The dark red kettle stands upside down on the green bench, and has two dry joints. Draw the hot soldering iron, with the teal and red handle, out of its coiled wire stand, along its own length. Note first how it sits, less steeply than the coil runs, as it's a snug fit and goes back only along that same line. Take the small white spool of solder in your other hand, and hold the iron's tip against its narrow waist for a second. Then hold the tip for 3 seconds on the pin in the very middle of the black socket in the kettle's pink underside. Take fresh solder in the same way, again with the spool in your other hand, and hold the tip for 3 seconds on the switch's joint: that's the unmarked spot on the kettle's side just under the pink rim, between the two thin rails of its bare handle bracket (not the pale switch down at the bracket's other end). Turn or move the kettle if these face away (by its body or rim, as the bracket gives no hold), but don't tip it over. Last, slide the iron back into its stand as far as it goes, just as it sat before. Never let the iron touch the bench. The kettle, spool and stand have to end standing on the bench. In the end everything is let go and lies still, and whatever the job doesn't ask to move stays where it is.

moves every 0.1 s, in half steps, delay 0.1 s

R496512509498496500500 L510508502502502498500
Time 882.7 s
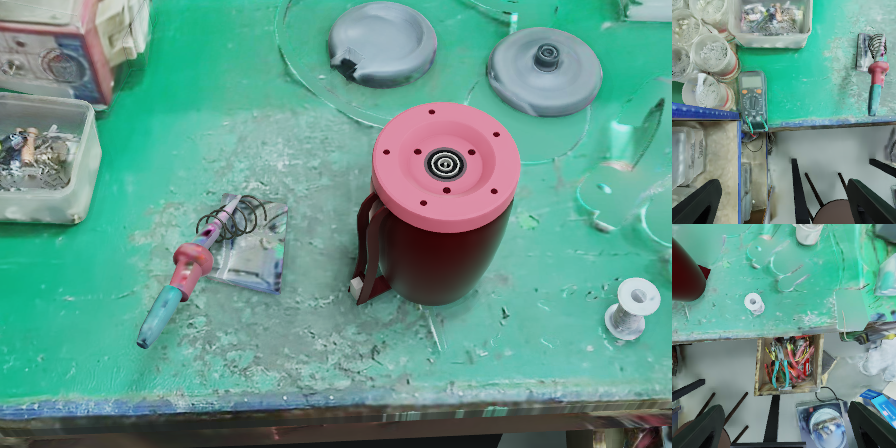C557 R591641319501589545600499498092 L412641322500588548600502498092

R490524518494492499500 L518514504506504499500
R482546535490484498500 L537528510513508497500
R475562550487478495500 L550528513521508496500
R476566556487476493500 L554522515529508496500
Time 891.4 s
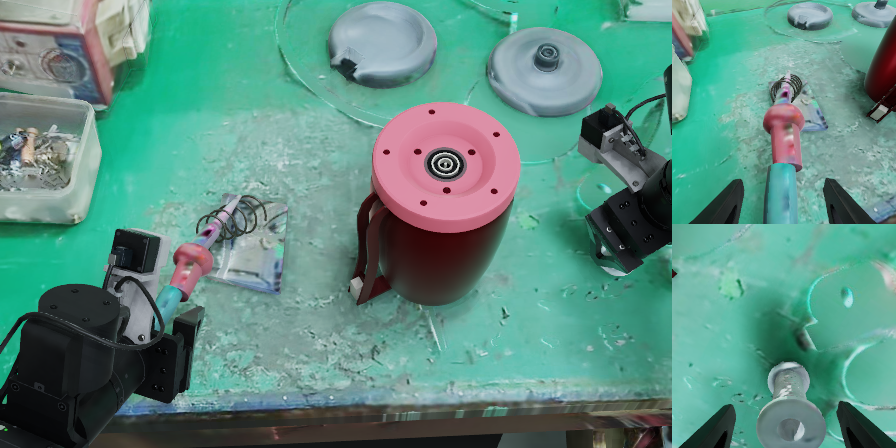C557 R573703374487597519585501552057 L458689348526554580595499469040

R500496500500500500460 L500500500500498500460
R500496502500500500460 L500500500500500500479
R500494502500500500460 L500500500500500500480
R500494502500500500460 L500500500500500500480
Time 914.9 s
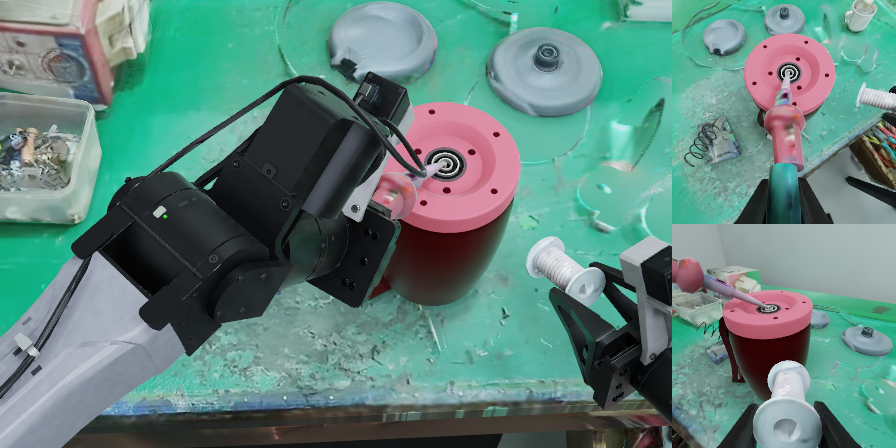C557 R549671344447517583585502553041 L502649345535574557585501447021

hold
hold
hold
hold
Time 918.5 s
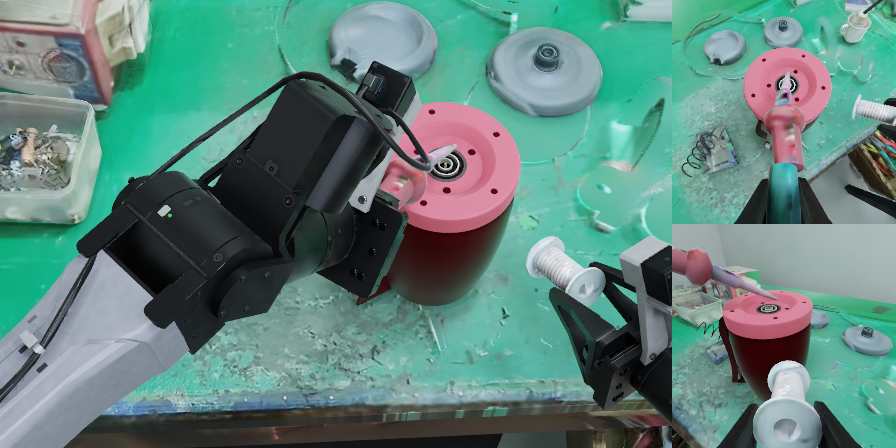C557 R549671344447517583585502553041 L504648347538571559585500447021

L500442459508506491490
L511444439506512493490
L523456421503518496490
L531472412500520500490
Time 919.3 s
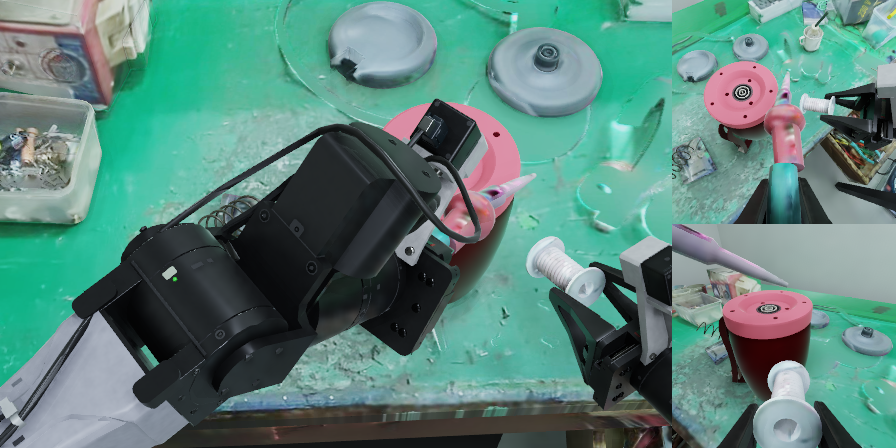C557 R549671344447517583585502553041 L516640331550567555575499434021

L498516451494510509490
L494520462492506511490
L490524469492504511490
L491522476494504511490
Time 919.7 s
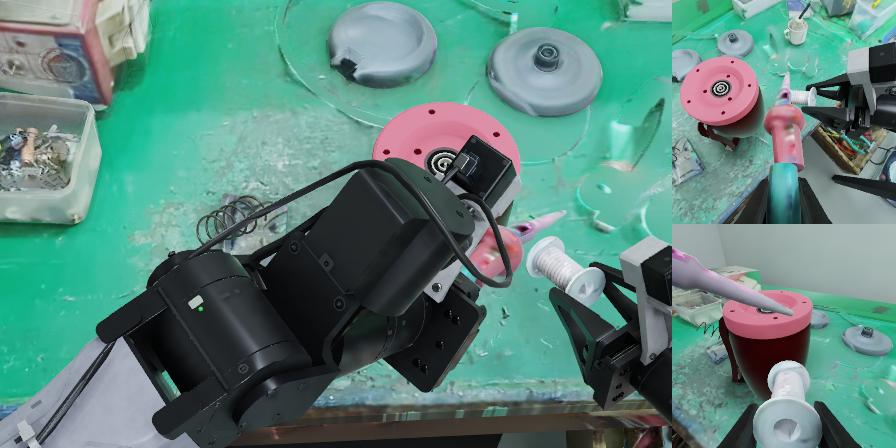C557 R549671344447517583585502553041 L519642327551568552572499431021

L490524478494504511490
L492530480492502511490
L491534484491502512490
L491540486491502514490
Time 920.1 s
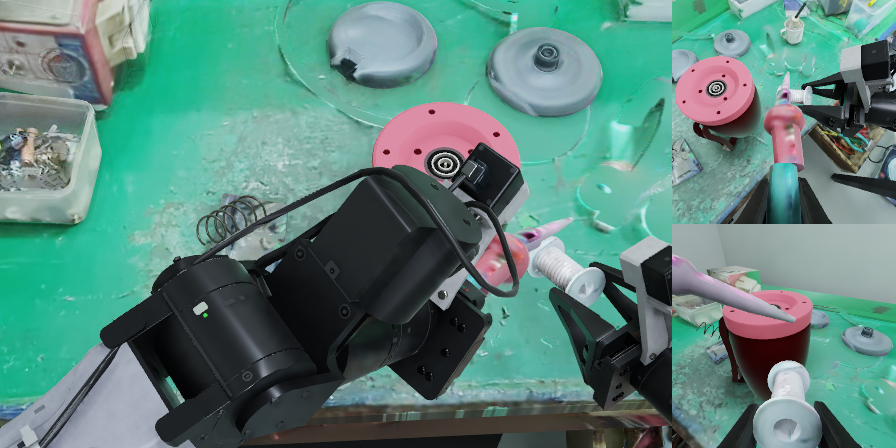C557 R549671344447517583585502553041 L520642326552568552572499430021

L493542486491502514490
L491542486491502514490
L491542486491502514490
L490542488491502514490
L490542488491502514490
L490542488491502514490
L490538490491500512490
L493528492494500509490
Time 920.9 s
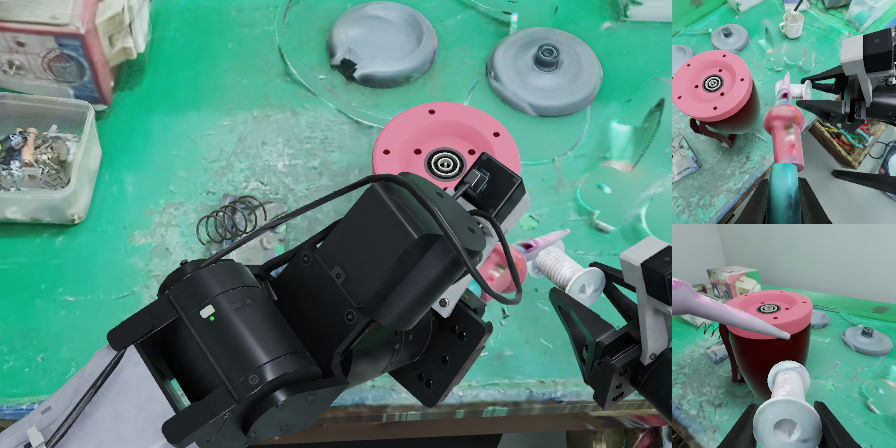C557 R549671344447517583585502553041 L519644325550570550571500430021

L495514495497500505490
hold
hold
hold
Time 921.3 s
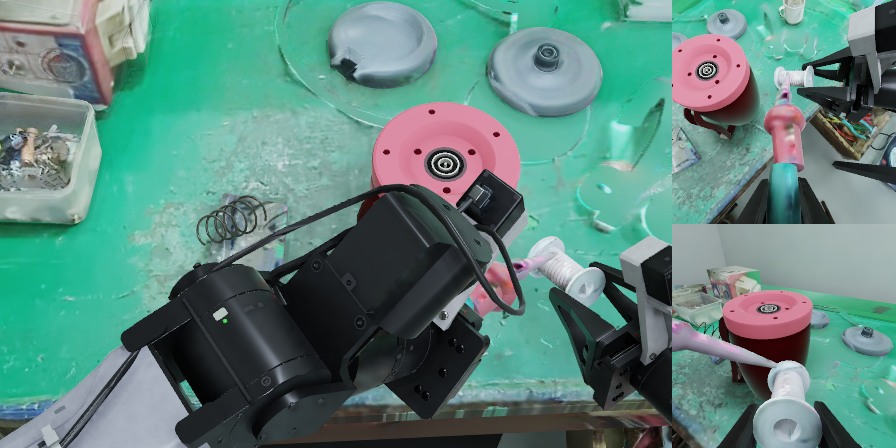C557 R549671344447517583585502553041 L518647324547574548571500430021

L502496502
L502496502
L502496502
L502496502
hold
L502496502
L502496500
L500494500
L500494500
L500494500
L500494500
L500494500
L500494500
L500494500
L504500501
L506506499500502502490
L508510500
L510516500497502504490
L510518500
L508516502
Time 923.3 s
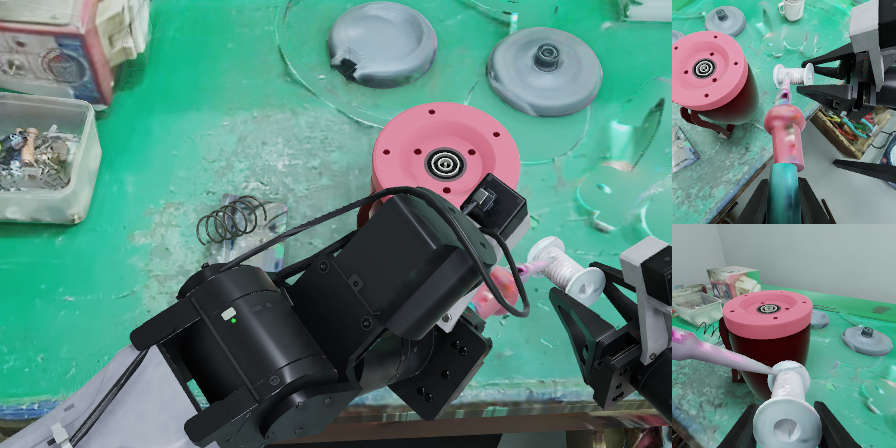C557 R549671344447517583585502553041 L519649324547574548571501430021

L506510501
L506508501
L506508501
L506508501
L506508501
L506508501
L506508501
L504506501
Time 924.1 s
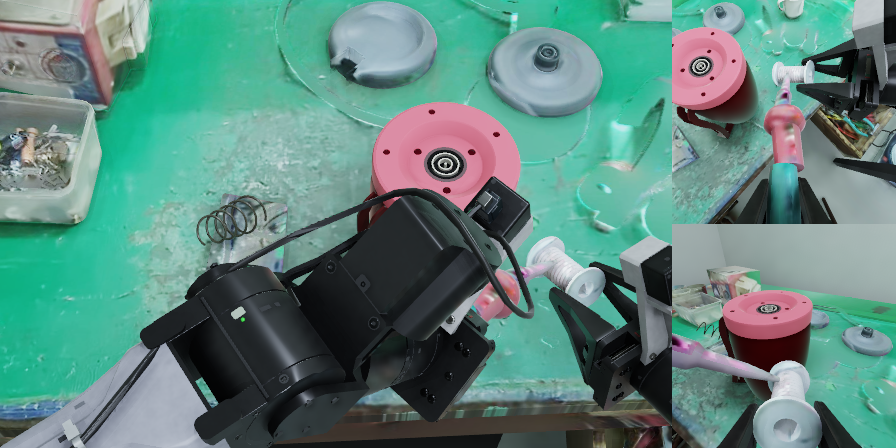C557 R549671344447517583585502553041 L519650324546575547571501429021

L504504501
L502502500
L502502500
hold
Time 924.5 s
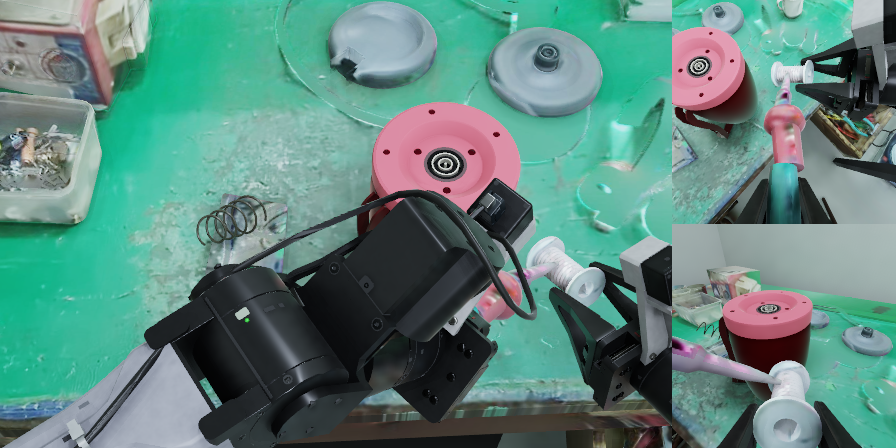C557 R549671344447517583585502553041 L520650324546575547571501429021

hold
hold
hold
hold
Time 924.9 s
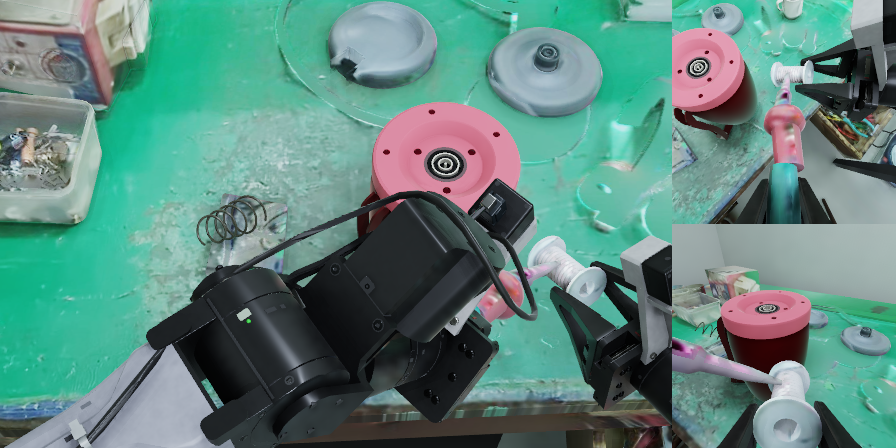C557 R549671344448517584585502553041 L520651324547575547571501429021

L498502500
L500504500498500502490
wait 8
R498496498
R498496498
R498496498
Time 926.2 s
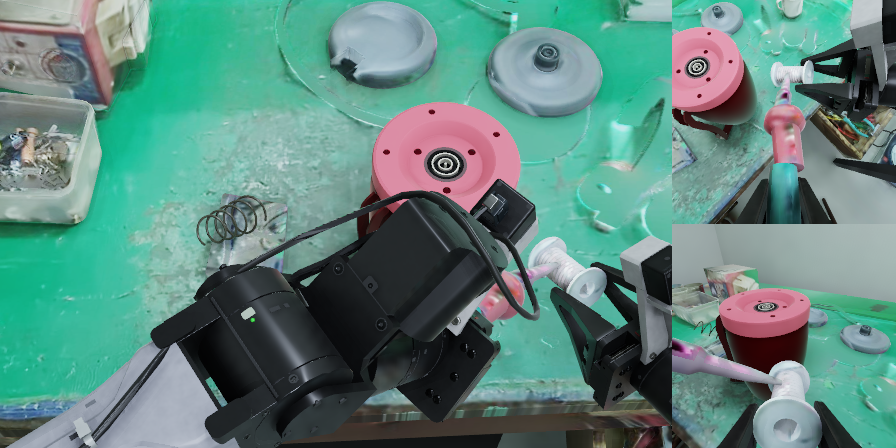C557 R549671345448517584585502552041 L520651324546575547571501429021

R498496498
R498496498
R498496498
R498496498
R498496498
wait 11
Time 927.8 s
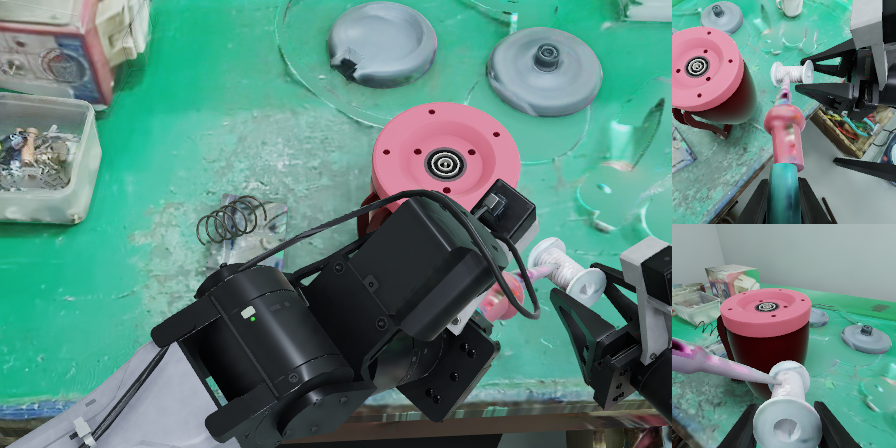C557 R549671344448517583585502553041 L520651324546575547571501429021

hold
hold
hold
hold
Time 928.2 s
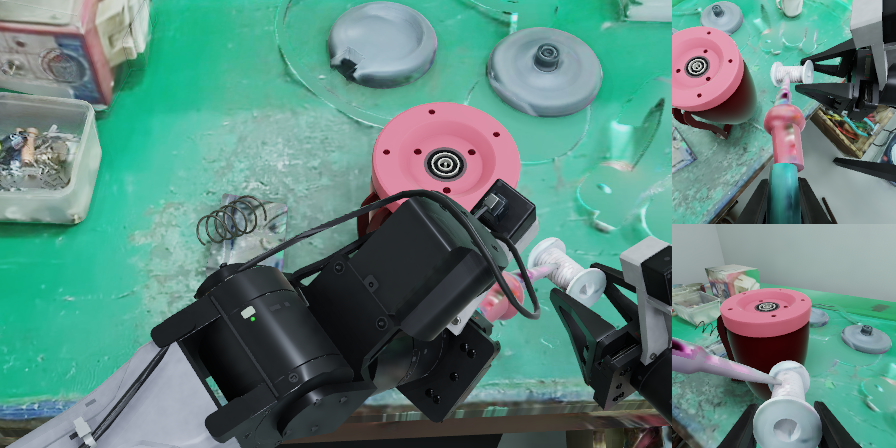C557 R549671344448517583585502553041 L520651324546575547571501429021

hold
hold
hold
hold
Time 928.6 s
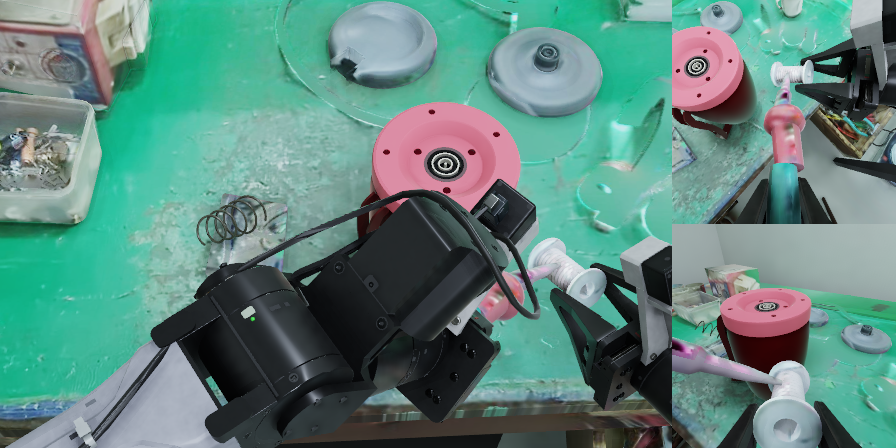C557 R549671344448517583585502553041 L520651324546575547571501429021

hold
L507492504503500496490
L514484509506500491490
L514484509506500491490
L514484511506500491490
L514484509506500491490
L514484509506500491490
L514484509506500491490
L514484511506500491490
L512484509506500491490
L512484509506500493490
L512486509506500493490
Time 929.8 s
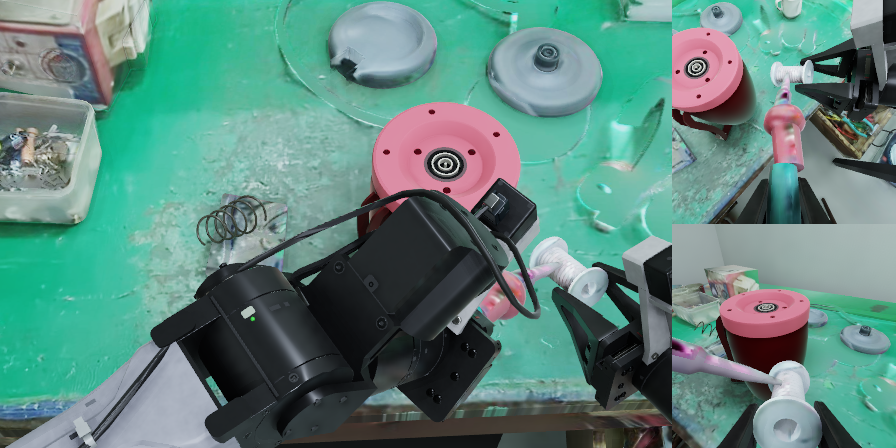C557 R549671344448517584585502552041 L521651324547575547570501429021

L512486509506500493490
L511486508506500493490
L509490506505500495490
R509520506492506498490 L490484500504498499490
R514530509488510498490 L479472494504496499490
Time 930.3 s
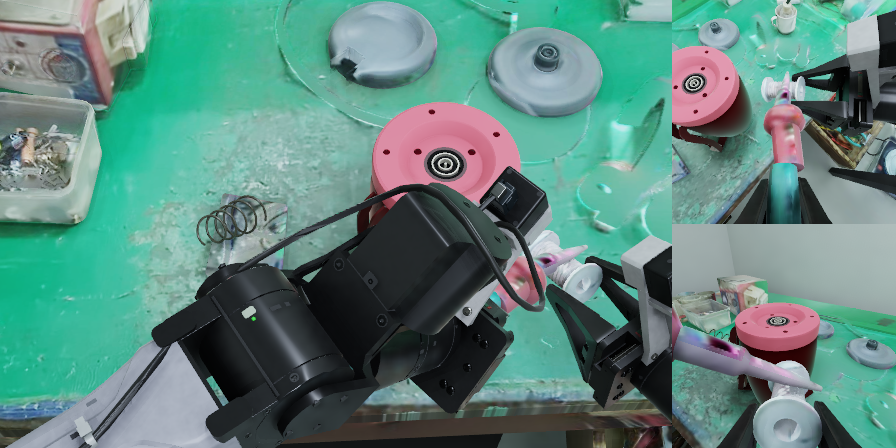C557 R547667343444512582582500557041 L524648325552571548569498428021

R514530509488510498490 L468474487
R514530509488510498490 L459474479
R512530509488508498490 L434472464
R509528506488506498490 L413468449
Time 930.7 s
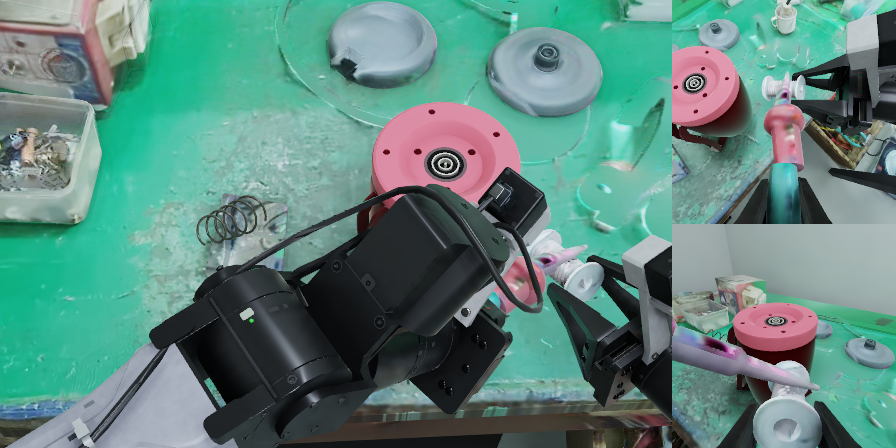C557 R548667344445512583583500555041 L522649324551571548570498428021

R507524504490504498490 L422464455
R505512503494502499490 L416468470507500497490
R502506500 L408486483
L407504485
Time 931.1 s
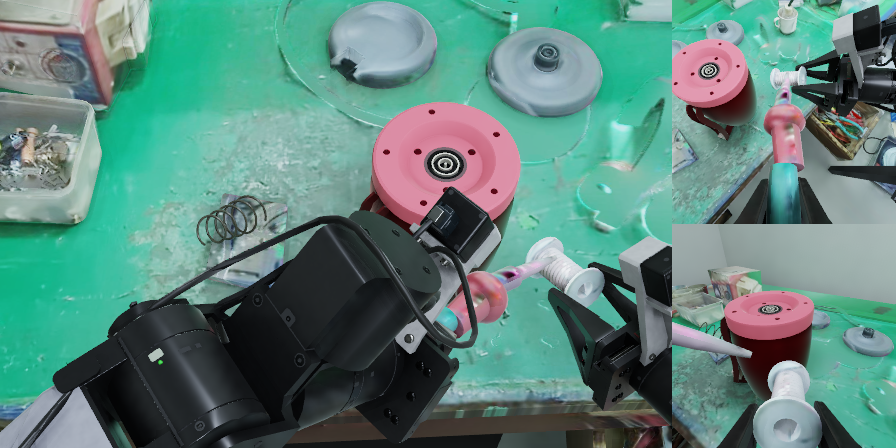C557 R548671344447517583584502554041 L512646318554569548569497428021

L400500498504502501490
R500496500 L402496502506506499490
R500496502 L397500503507510497490
R498496500 L399500505507510497490
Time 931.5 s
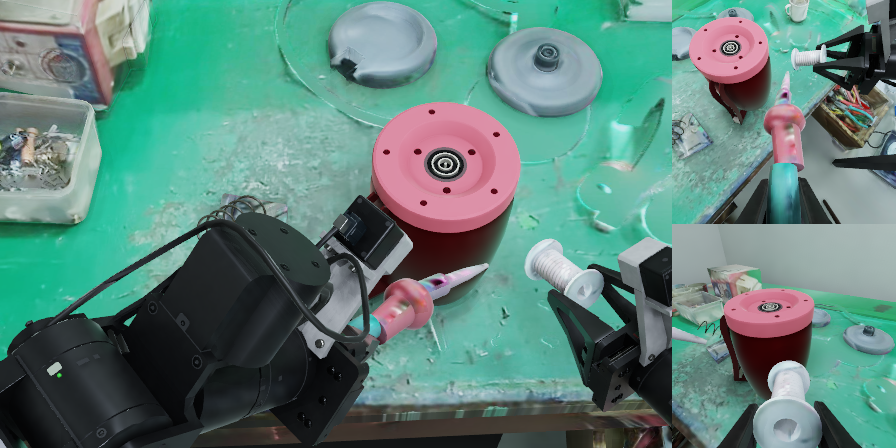C557 R548671344447517583584502554041 L497648321553569549570497428021

R498496502 L405502505507514497490
R500496502 L411504504507514497490
R502496502 L416508511505516497490
R500496502 L421508516504518499490
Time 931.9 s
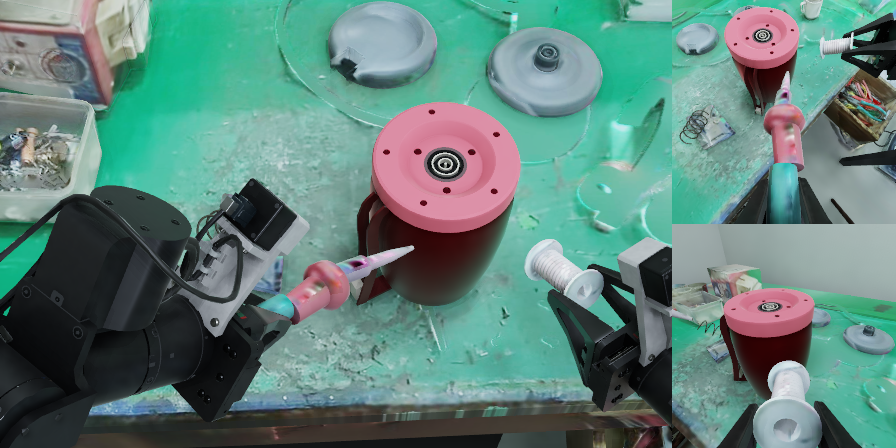C557 R548671344447517583584502554041 L484650325555568549569497428021

R500496502 L424508521505518497490
R500494502 L452506504504518499490
R500494502 L461516510502518498490
R500494500 L467520520502518500490
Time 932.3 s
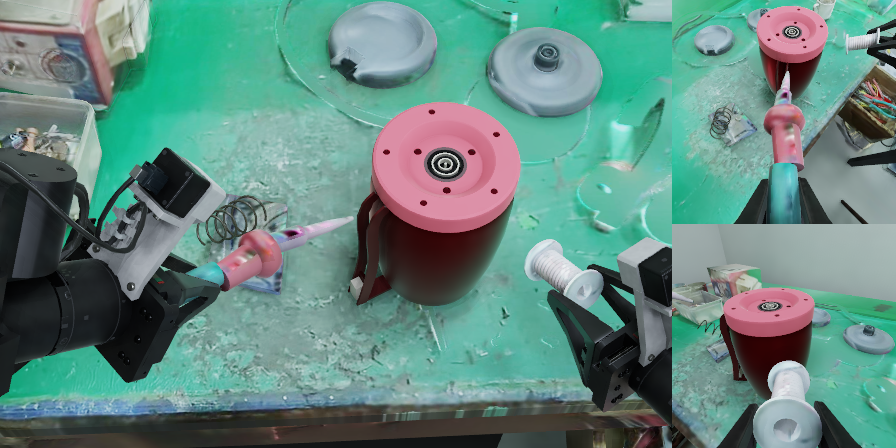C557 R548671344447518583584502554041 L472650333558565549566498425021

R500494500 L468524526500516500490
R500494500 L481532531500514500490
R500494500 L502522521502516498490
R500494500 L512512513502516498490
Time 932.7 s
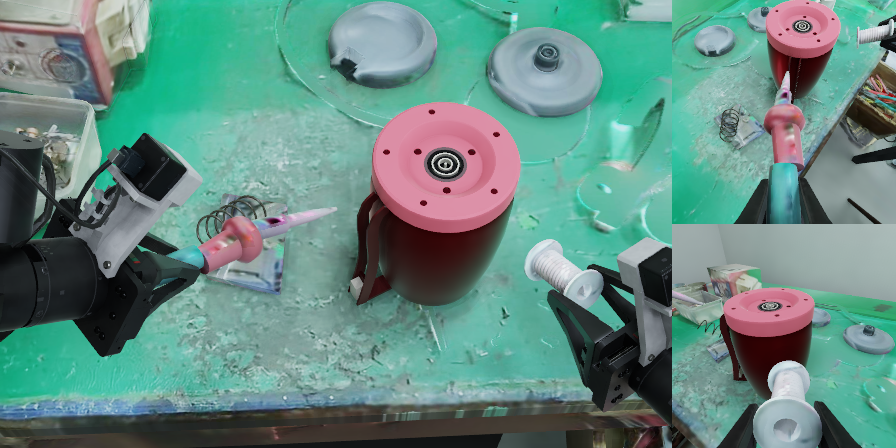C557 R548671344447518583584502554041 L468655340560565547563497422021

R500496500 L514510509502514498490
R500496500 L513506507502510500490
R500496500 L513502505502508500490
R500496500 L514498503502508498490
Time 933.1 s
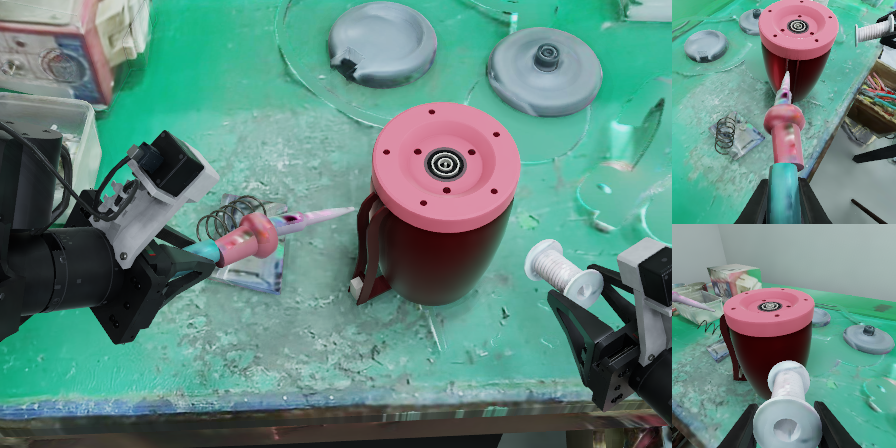C557 R548671344447517583584502554041 L470658342562564545560498420021

R500496500 L514498501502506498490
R500496500 L509494498502506498490
L511496496502506500490
L513500497500506500490
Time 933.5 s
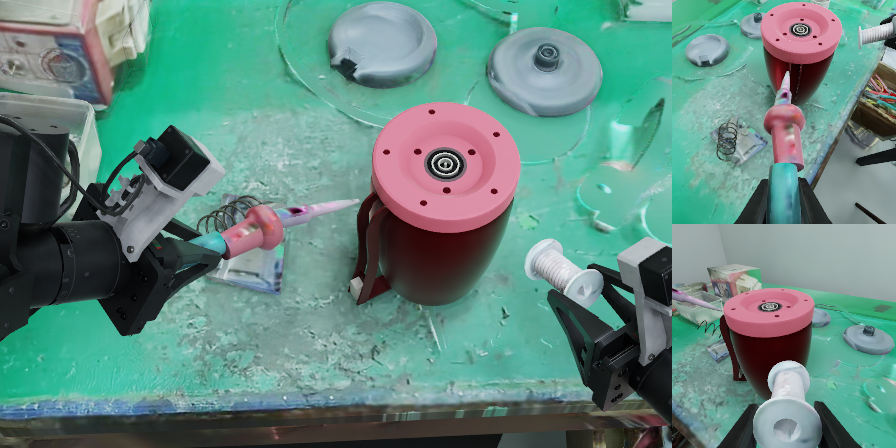C557 R548671344447517583584502554041 L471658344563563546559499419021

L511502494498506502490
L508500491
L504496491
L504490489
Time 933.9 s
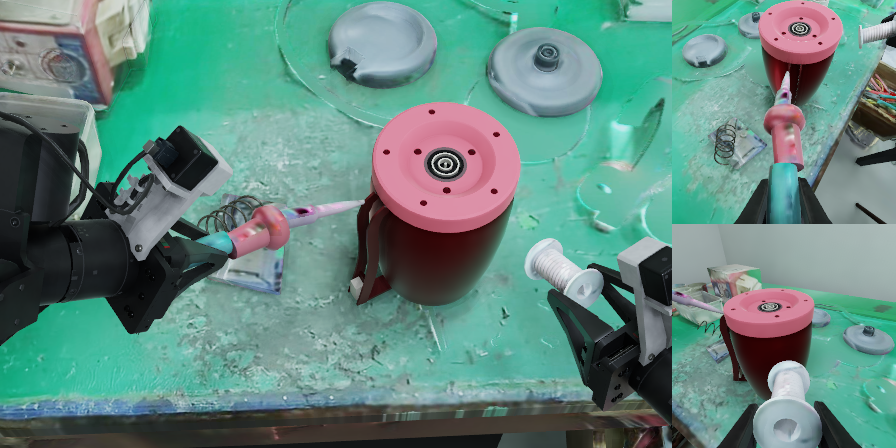C557 R548671344447517583584502554041 L472660345563563545558499419021

L504490489
L504490489
L502492490
L500498490
L499502487
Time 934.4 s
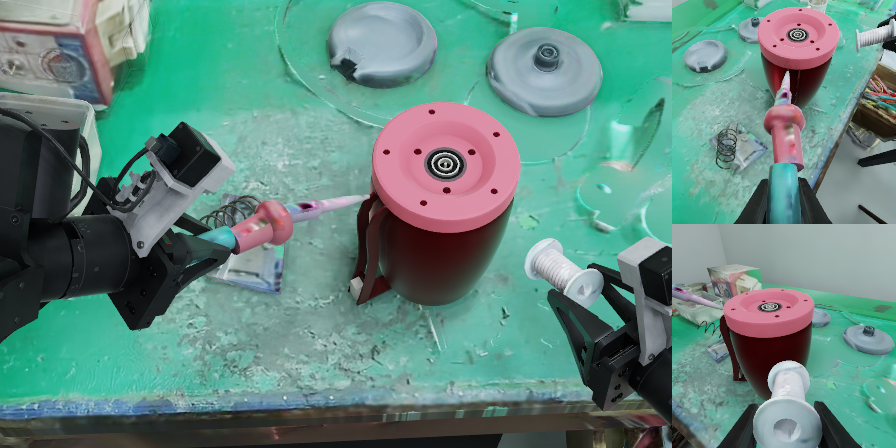C557 R548671344447517583584502554041 L473658345564562545557500418021

L499506487
L498504491
L499502494
hold
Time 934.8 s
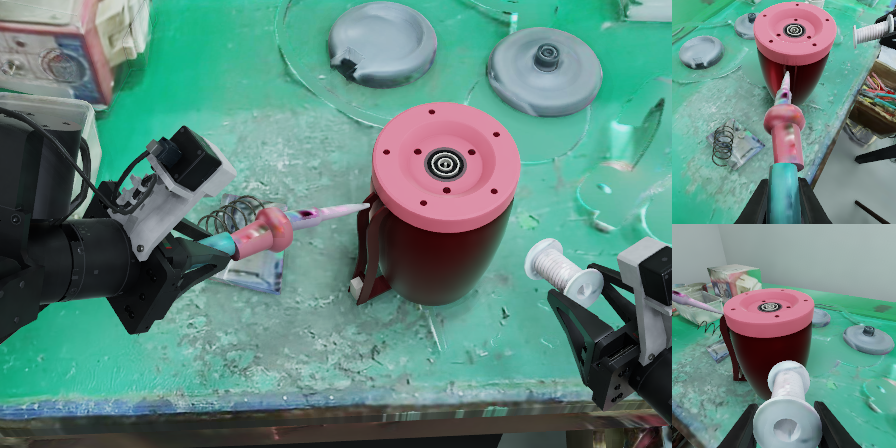C557 R548671344447517583584502554041 L473659344564563543557499418021

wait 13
L502502498
L506506499500502500490
L510508500
L513510505500504500490
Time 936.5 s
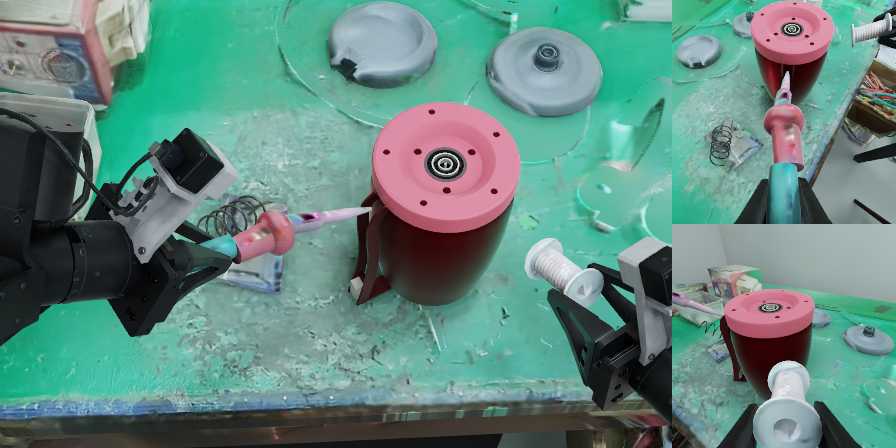C557 R548671344447517583584502554041 L474659344564564543556499417021

L510512510
L509514516502502498490
L508512520
L507508524506500499490
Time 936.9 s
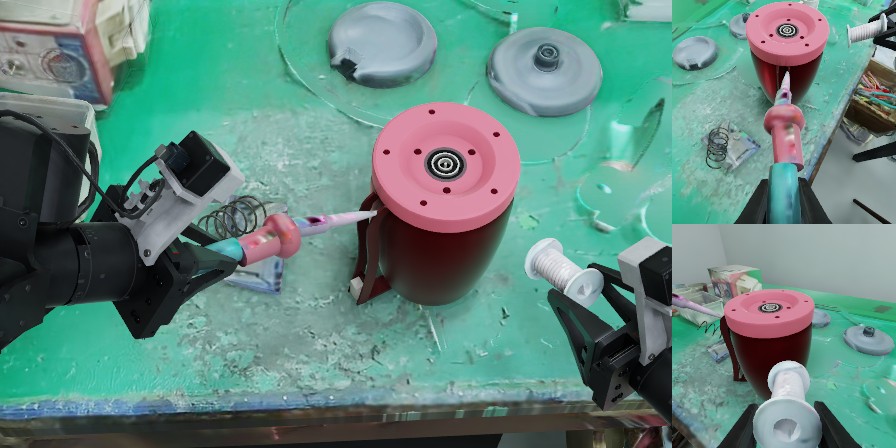C557 R548671344447517583584502554041 L475659343565563542555499417021

L506510522
L506512520
L505514517
L505516517
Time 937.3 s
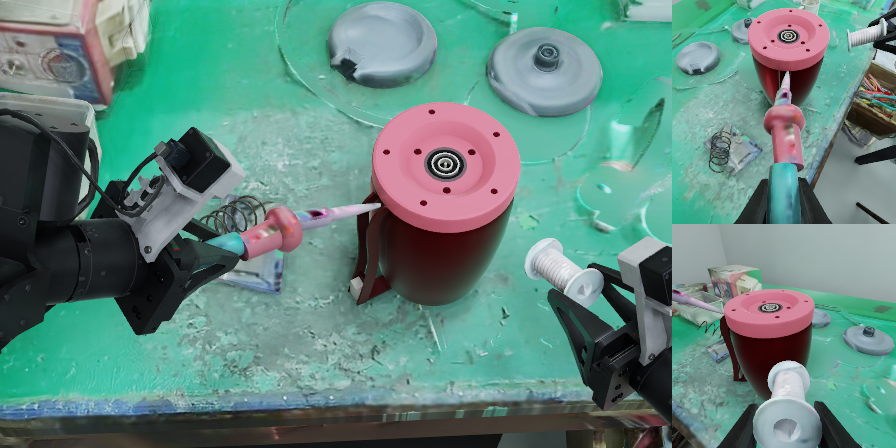C557 R548671344447517583584502554041 L475658344565562543555500417021

L505516517
L503516517
L503518515
L502516511
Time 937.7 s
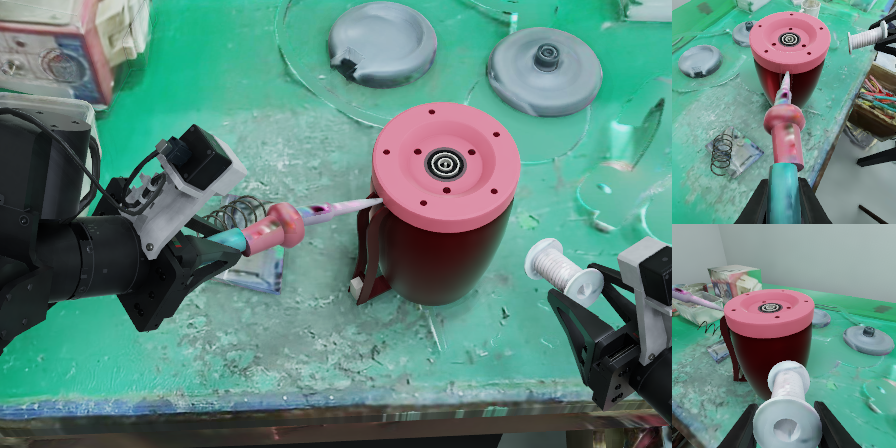C557 R548671344447517583584502554041 L476658345566561544555501417021

L501512506
L499512504
L500512502
L498512500
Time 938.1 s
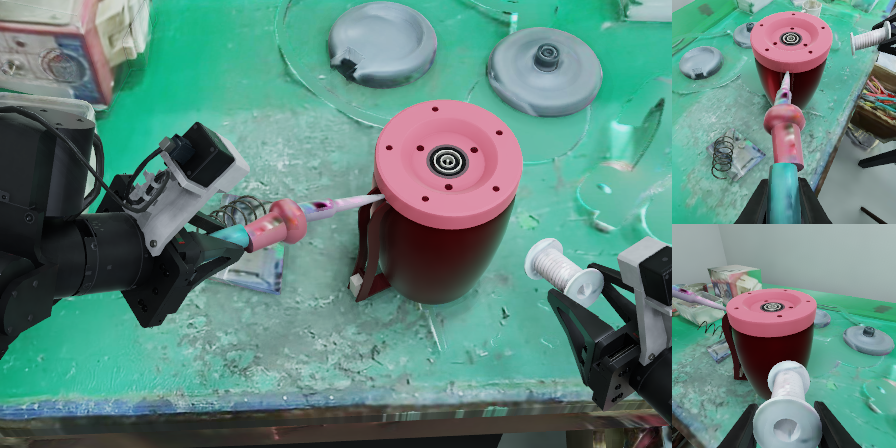C557 R548671344447517583584502554041 L476658346566561544555501417021

L498510498
L498510498
L496510497
L498508498
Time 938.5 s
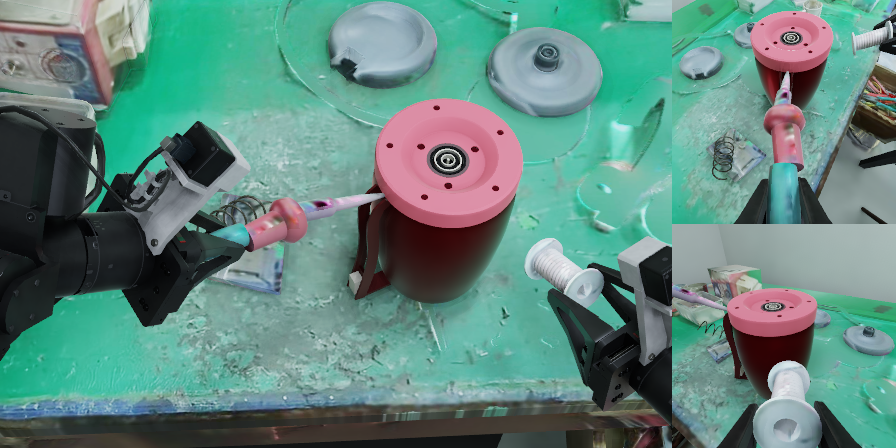C557 R548671344447517583584502554041 L476659346566561544555501417021

L499508496
L499506496
L500512498
L502516500
L504520503
L503514505
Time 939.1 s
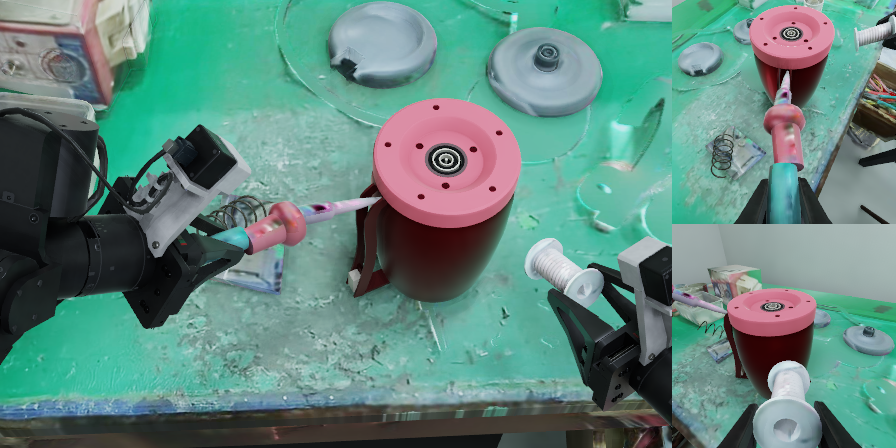C557 R548671344447517583584502554041 L476662346565563543555500417021

L503502505
L503492505
L503490505
L503490505
L503490505
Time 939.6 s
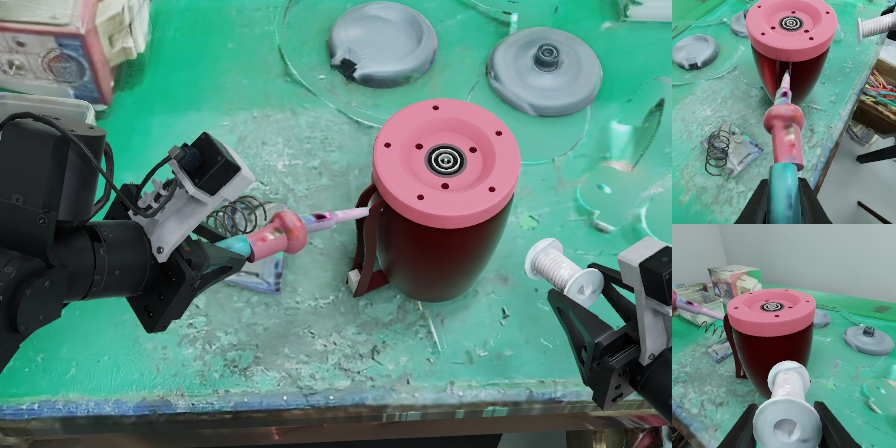C557 R548671344447517583584502554041 L476663346565563542555499417021

L503490505
L503490505
L501490504
L501490504
L501490504
L501490504
L501490504
L501490504
L502492502
L502492502
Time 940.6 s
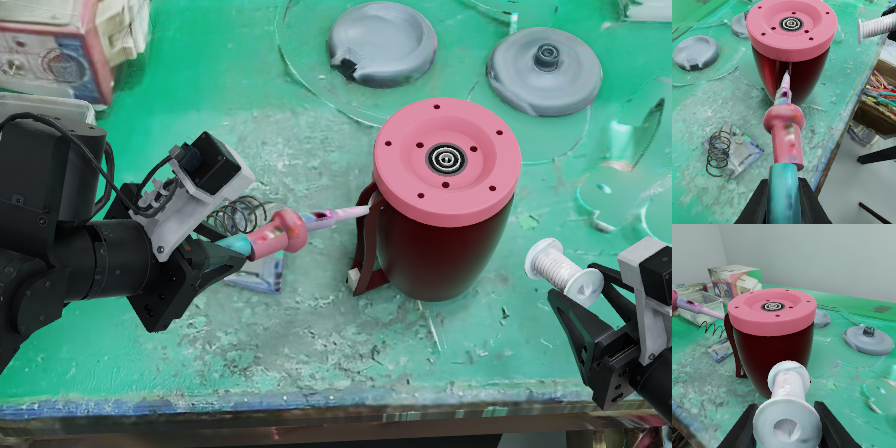C557 R548671344447517583584502554041 L476663347565563543555500417021

L502492502
L502494500
L502494500
L502494500
L502494500
L502496500
L502496500
L502496500
L500496498
L500496498
L500496498
hold
L500496500
L500496498
L500496498
L500496498
L499490504
L498486508
L498486508
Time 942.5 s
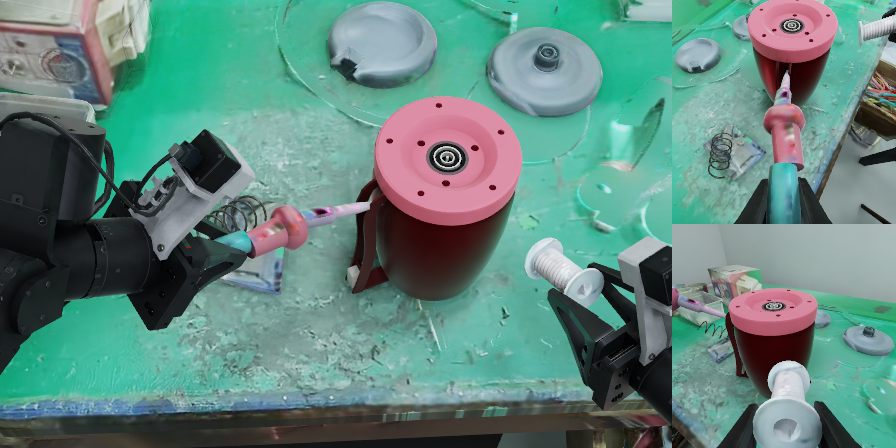C557 R548671344447517583584502554041 L476662347565562544555501417021

L498488508
L499496504
hold
L497502504
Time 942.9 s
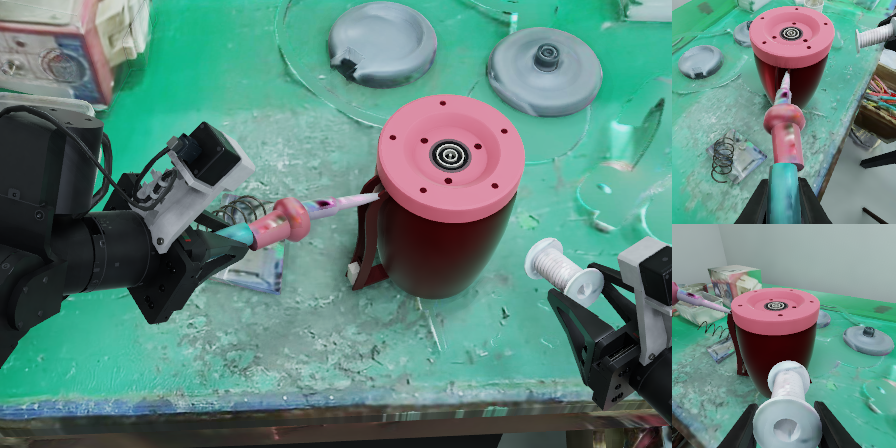C557 R548671344447517583584502554041 L476660348566561544555501417021

L497502504
L498504502
L498508498
L496512497
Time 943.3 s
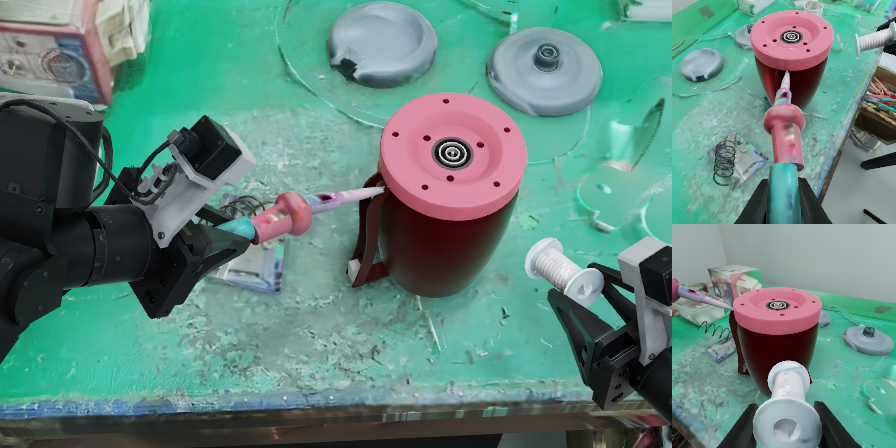C557 R548671344447517583584502554041 L477659348566561544555502416021

L497512495
L497510495
L497510495
L497510495
L497510495
L499510496
L499508496
L499508496
L498508498
